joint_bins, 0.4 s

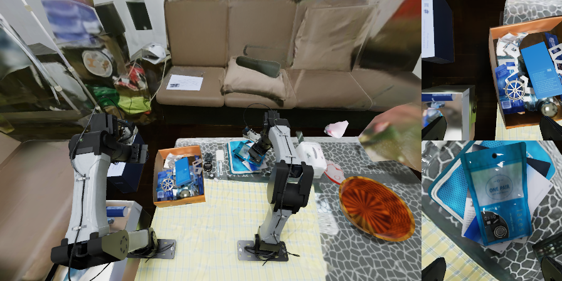R joints -6 107 96 -66 -7 -53, 405 -251 161, 24 10 -97, 73 -67 12, 92. L joints 13 76 96 -83 5 12, 274 274 309, 46 1 -89, -1 -100 -1, 92. Camera -89 -45 838, 64 4 -77, 2 -100 -3

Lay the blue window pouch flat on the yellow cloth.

130 147 137 131 129 114 255 128 128 128 128 128 128 255
